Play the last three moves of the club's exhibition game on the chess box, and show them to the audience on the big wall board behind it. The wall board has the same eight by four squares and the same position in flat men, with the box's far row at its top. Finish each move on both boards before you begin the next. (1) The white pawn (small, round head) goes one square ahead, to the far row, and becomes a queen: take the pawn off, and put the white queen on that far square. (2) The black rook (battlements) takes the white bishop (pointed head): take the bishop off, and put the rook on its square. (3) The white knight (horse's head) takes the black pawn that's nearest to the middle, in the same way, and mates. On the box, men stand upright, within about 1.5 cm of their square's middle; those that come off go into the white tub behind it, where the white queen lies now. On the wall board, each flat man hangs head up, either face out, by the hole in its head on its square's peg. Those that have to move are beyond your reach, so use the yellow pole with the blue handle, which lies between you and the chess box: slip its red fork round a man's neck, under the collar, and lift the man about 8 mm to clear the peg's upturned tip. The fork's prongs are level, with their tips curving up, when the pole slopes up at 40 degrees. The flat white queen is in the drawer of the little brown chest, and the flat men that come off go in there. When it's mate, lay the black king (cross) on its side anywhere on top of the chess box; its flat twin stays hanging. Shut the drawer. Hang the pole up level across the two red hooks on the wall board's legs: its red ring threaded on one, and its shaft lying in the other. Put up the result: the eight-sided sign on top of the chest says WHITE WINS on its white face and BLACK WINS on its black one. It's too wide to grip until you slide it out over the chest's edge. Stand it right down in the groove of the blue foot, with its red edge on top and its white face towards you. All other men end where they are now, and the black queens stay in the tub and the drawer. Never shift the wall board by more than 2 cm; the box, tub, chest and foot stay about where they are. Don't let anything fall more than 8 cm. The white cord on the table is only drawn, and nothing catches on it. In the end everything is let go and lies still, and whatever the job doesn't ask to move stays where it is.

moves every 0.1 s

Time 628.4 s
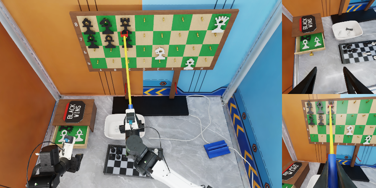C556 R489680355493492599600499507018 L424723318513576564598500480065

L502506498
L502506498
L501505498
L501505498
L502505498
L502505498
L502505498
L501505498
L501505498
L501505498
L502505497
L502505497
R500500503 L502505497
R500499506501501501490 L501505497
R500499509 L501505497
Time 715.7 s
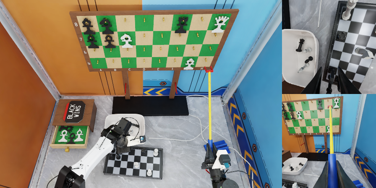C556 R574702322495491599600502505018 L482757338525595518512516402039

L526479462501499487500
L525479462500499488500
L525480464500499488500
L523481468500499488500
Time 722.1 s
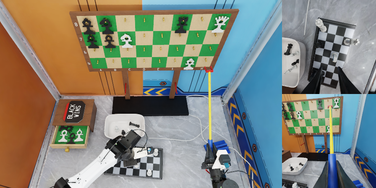C556 R574702322495491599600502505018 L491752321527595513515509401039

L492505503500501505500
L494504502500501503500
L496504501
L496504501
L496504501
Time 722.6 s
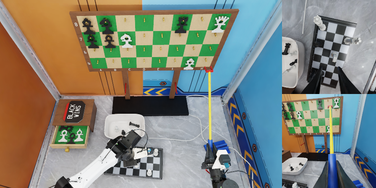C556 R574702322495491599600502505018 L491753321526596512515508401039

L496503502
L496502503
L496502502
L496502502
L497502502
L496502502
L496502502
L496502502
L497501502
L497501502
L497501502
L497501502
L497501502
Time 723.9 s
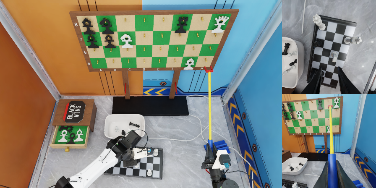C556 R574702322495491599600502505018 L490754321525596512514508401039

L497501502
L498501501
hold
hold
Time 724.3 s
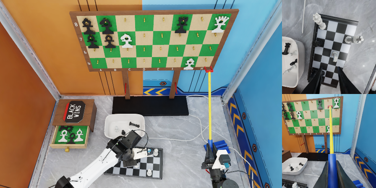C556 R574702322495491599600502505018 L490754321524596512513509401039

hold
L499510500497500502500
L500518499496500503500
L500518499495500503500
L500516499496500503500
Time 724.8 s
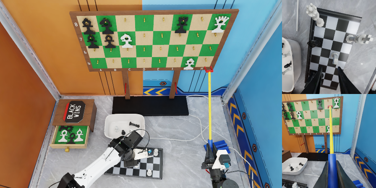C556 R574702322495491599600502505018 L490759321521597508513506401039

L500513499497500502500
L499512499497500502500
L500510499497500502500
L499512499497500502500
L499515498496500503500
L499518498496500503500
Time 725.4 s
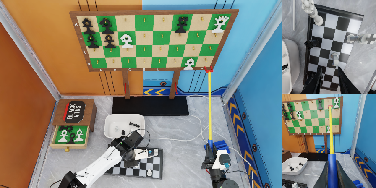C556 R574702322495491599600502505018 L490760321520598507513504401039

L499521498495500504500
L499524498494500504500
L498524498495500504500
L498524497495500504500
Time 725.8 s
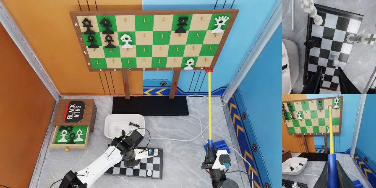C556 R574702322495491599600502505018 L490761321520598505513503401039

L498523498496500504500
L498523498496500504500
L498523498496500504500
L498523498496500504500
L498523498496500504500
L498524498496500504500
L498523498496500504500
L498523498496500504500
L498523498496500504500
L498523498496500504500
L498524498496500504500
L498523498496500504500
L500500500500500500500
hold
hold
hold
L500506499499500501500
L499510499
L499513499498500502500
L499513499498500502500
L499516498497500503500
L499519498497500503500
L499522498496500504500
L498525497495500504500
L498525497496500504500
L498524497496500504500
L498524497496500504500
L498524498496500504500
L498524498496500504500
L498524497496500504500
L498524497496500504500
L498524497496500504500
L498524497496500504500
L498524497496500504500
L498524497496500504500
L498524497496500504500
L498524497496500504500
L500500500500500500500
hold
hold
hold
L500506499499500501500
L500510499
L499513498498500502500
L499514498498500502500
L499517498497500503500
L499519498497500503500
L499522497496500504500
L499525497496500504500
L498525497496500504500
L498525497496500504500
L498524498496500504500
L498524497496500504500
L498524497496500504500
L498524497496500504500
L498525497496500504500
L498524497496500504500
L498524497496500504500
L498524497496500504500
L498524497496500504500
L498524497496500504500
L498524497496500504500
L500500500500500500500
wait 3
L500492500502500498500
L501483500504500497500
L501476500506500495500
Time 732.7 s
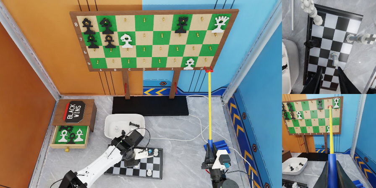C556 R574702322495491599600502505018 L490760321520598505513503401039

L501469500507500494500
L501472500506500495500
L502480501504500496500
L501488500503500497500
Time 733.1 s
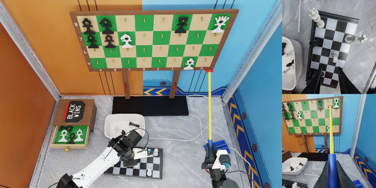C556 R574702322495491599600502505018 L490756321523597509513506401039

L501489500502500498500
L501490500502500498500
L501489500502500498500
L501490500502500498500
L501489500502500498500
L501490500502500498500
L501490500502500498500
L501490500502500498500
L501489500502500498500
L501489500502500498500
L501490500502500498500
L501490500502500498500
L506493495502501493500
L510496490502501488500
L513499487502502485500
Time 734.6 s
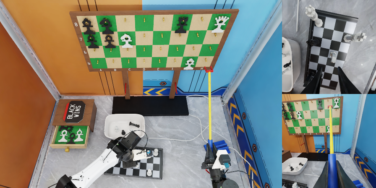C556 R574702322495491599600502505018 L489758319525597508513505401039

L518497489503502484500
L519501495501501487500
L516507499499500492500
L513511500497500496500
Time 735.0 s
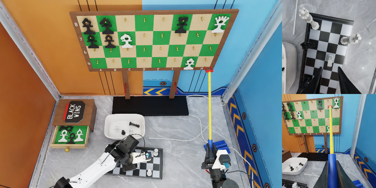C556 R574702322495491599600502505018 L491760317532594509512505401039

L509516498495500498500
L507515497495500499500
L507513496495499499500
L506511496496499499500
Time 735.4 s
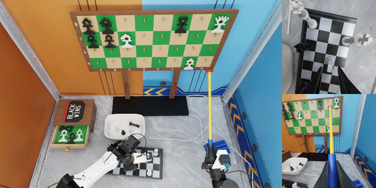C556 R574702322495491599600502505018 L491764317530595506512502401039

L506512496496499500500
L506512496496500500500
L505506499497499500500
L504499502499498500500
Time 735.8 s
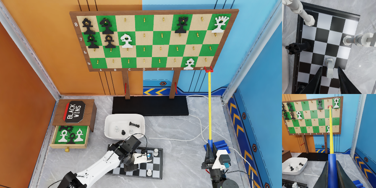C556 R574702322495491599600502505018 L491767317529596504512500401039

L504496503
L504495503
L504496502
L503497501
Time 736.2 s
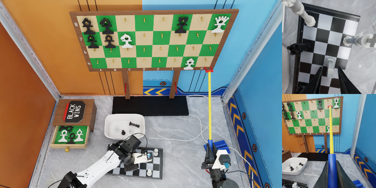C556 R574702322495491599600502505018 L492767317529596504512500401039

L503497501
L503498501
L503498501
L503498501
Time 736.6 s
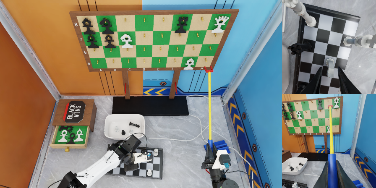C556 R574702322495491599600502505018 L492767317529596504513500401039

L503498501
L502499500
L502499500
L502499500
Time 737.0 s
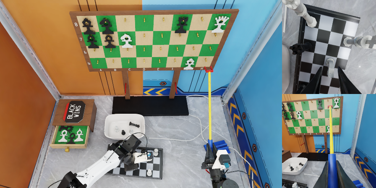C556 R574702322495491599600502505018 L492766318529596504513500401039

L502499500
L502499500
L502499500
L502499500
L502500500
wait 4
L501500500500501499495
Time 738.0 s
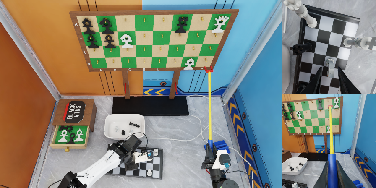C556 R574702322495491599600502505018 L492766318529596504514500401038

L501500500500501499495
L500500500500501499494
L501500500500501499494
L501500500500501499494
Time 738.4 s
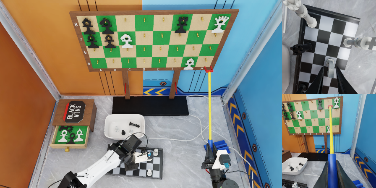C556 R574702322495491599600502505018 L492766318529596504514500401029

L500500500500501499494
L501500500500501499494
L501500500500501499494
L500500500500501499494
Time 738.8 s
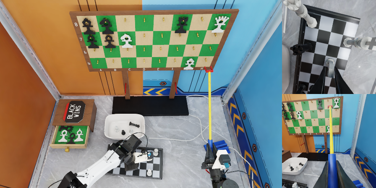C556 R574702322495491599600502505018 L492766318529596504514500401021

L501500500500501499494
L501500500500501499494
L500500500500501499494
L501500500500501499495
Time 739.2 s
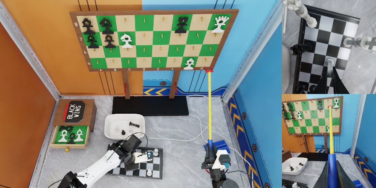C556 R574702322495491599600502505018 L492766318529596504514500401013

L501500500500501499495
L501500500500501499495
L500500500500501499495
L501500500500501499495
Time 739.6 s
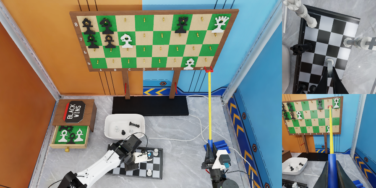C556 R574702322495491599600502505018 L492766318529596504514500401011

L501500500500501499507
hold
L501488500502500497500
L501477501505501495500
L501463501508500492500
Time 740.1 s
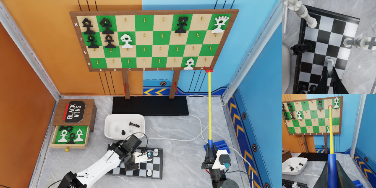C556 R574702322495491599600502505018 L492765318530595505514501401012

L501450502511500490500
L489453509511496491500
L475465516508492493500
L472479517505491496500
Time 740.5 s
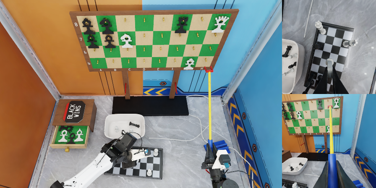C556 R574702322495491599600502505018 L490753321537591516518510402012

L464493518502489498500
L463501516500489500500
L466502514500490500500
L475509511498493501500
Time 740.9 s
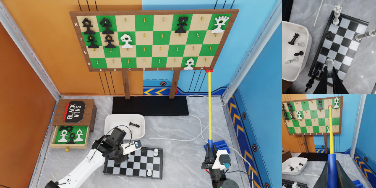C556 R574702322495491599600502505018 L479754328534592519530509405012

L485517504496496502500
L491522500494498503500
L494527498493499503500
L494525497494500503500
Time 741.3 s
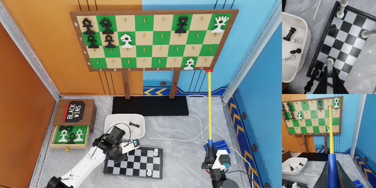C556 R574702322495491599600502505018 L477759329531594515532505405012

L495519497495500502500
L495514498496500501500
L496513498497500501500
L496512498497500501500
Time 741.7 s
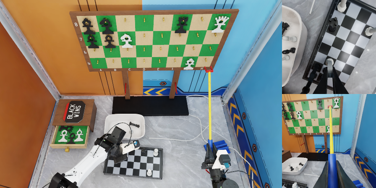C556 R574702322495491599600502505018 L477763328529595512532502405012

L496512498497500501500
L497512498
L498509498
L499506497
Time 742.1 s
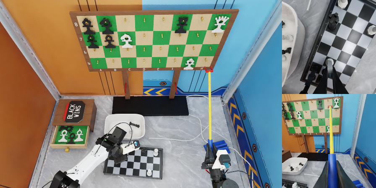C556 R574702322495491599600502505018 L477765328528595510532501405012

L499504497
L498504497
L498504498
L498504498
L498504498
L498504498
L498504498
L499503498
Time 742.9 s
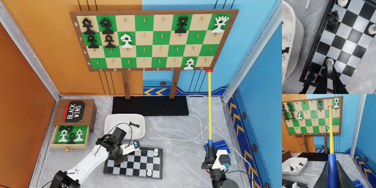C556 R574702322495491599600502505018 L476766328528596510532500405012

hold
hold
hold
hold
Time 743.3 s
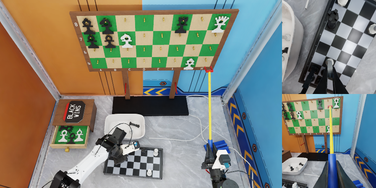C556 R574702322495491599600502505018 L476766327528595510532500405012

hold
hold
L499499500500500500525
L499499500500500500525
L499499500500501500515
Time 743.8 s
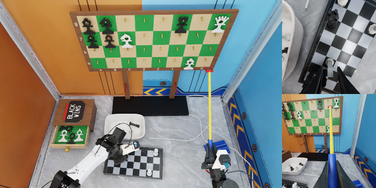C556 R574702322495491599600502505018 L476766327528595510532500405036

hold
hold
hold
L500487500503500499500
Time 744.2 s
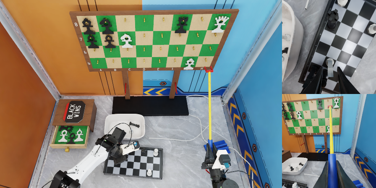C556 R574702322495491599600502505018 L476766328529595510532500405036

L501474500507500497500
L501460501510500495500
L501450501513500493500
L496451504514504499500
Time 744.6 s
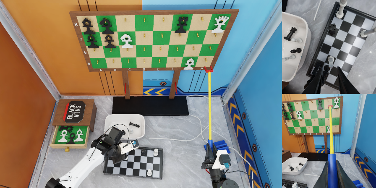C556 R574702322495491599600502505018 L477756328534592518532507405036

L491457506514507505500
L488473508512511512500
L486483509511514517500
L483489508510516520500
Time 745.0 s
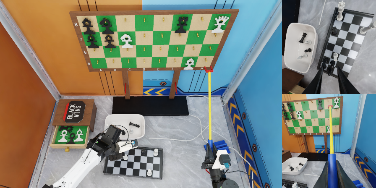C556 R574702322495491599600502505018 L474748330529592525521520404036

L482492509509517521500
L482496509508518522500
L482498508507518523500
L483498507506518523500
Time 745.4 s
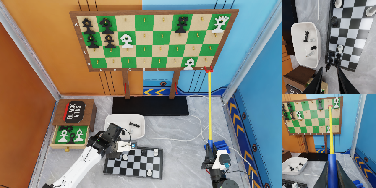C556 R574702322495491599600502505018 L469746333517594529500529404036

L483496508506519523500
L483495509506519523500
L483495509505519524500
L483495508504519524500
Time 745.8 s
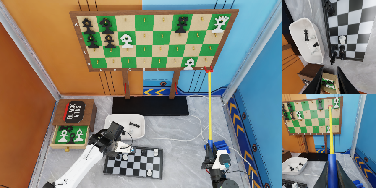C556 R574702322495491599600502505018 L465745336505595532477532408036

L484495508503519524500
L483495508502519524505
L483494508502519524505
L483495508501518524500
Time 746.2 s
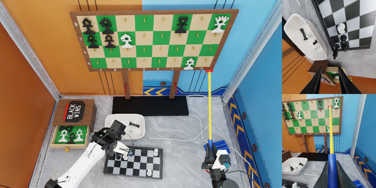C556 R574702322495491599600502505018 L461744338493594534455527415040

L484495507501518523500
L488502506499513519500
L492506504498508514500
L496509503498505511500
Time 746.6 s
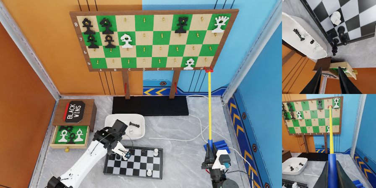C556 R574702322495491599600502505018 L458746340484592535442520421040

L497508502498503508500
L498506502498502507500
L498507501498501505500
L499508500498501504500
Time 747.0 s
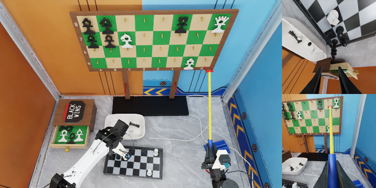C556 R574702322495491599600502505018 L458748340482593533440516422040

L499506499499500503500
L499505499
L498505499499500503500
L498504499499500503500
L498504499499500503500
L498504499499500503500
L498504499499500503500
L498504499499500503500
L498504499499500503500
L498504499499500503500
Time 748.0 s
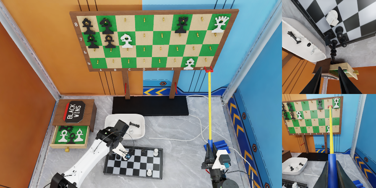C556 R574702322495491599600502505018 L458749340481593532440515422040

L498503499
hold
hold
hold
L497511495497500503500
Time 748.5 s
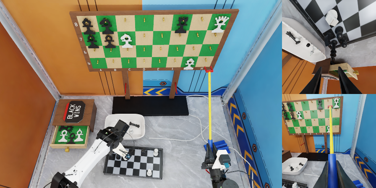C556 R574702322495491599600502505018 L458750340480593532440514422040

L496521491494500505500
L497520492494500505500
L499519495495500504500
L499515497496500503500
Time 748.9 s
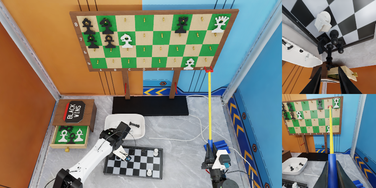C556 R574702322495491599600502505018 L457756338476594526439506421040

L499516498496500503500
L499518498495500503500
L499514499496500503500
L500511498497500502500
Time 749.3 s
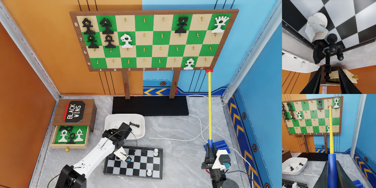C556 R574702322495491599600502505018 L457761338474594521439501421040

L500509499498500502500
L500509499498500502500
L500509499498500502500
L501503502499500501500
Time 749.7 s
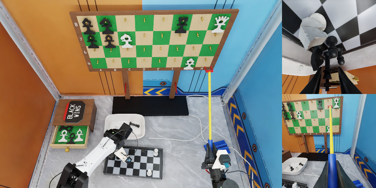C556 R574702322495491599600502505018 L457764338472594520439498421040

L503496505501500499500
L504494504
L503493505
L503494504
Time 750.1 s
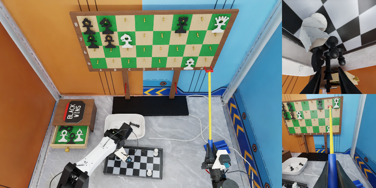C556 R574702322495491599600502505018 L457764338472594520439498421040

L503495503
L502495503
L502495503
L502495503
L502495503
L502495503
L502495503
L502496502
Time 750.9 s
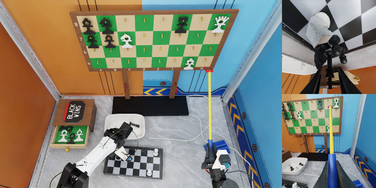C556 R574702322495491599600502505018 L457763339473594521439500421040

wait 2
L499501498
L500501498
L499501498
L499501498
L499501498
L499501498
L499501498
L499501498
L499501498500500501495
L500500498500500501495
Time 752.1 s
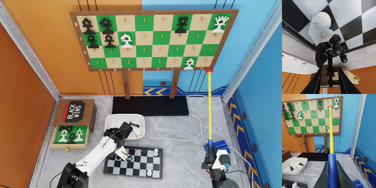C556 R574702322495491599600502505018 L457762339473594521439500421037

L500501499500500500494
L500500499500500500494
L500500499500500500494
L500500499500500500494
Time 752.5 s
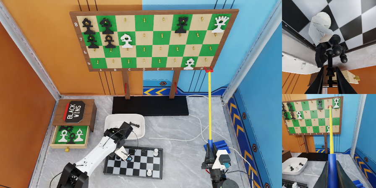C556 R574702322495491599600502505018 L457762339473594521439500421029

L500501499500500500494
L500501499500500500494
L500501499500500500494
L500501499500500500494
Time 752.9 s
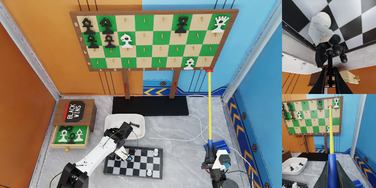C556 R574702322495491599600502505018 L457762339473594521439500421020

L500500499500500500494
L500501499500500500494
L500501499500500500495
L500501499500500500495
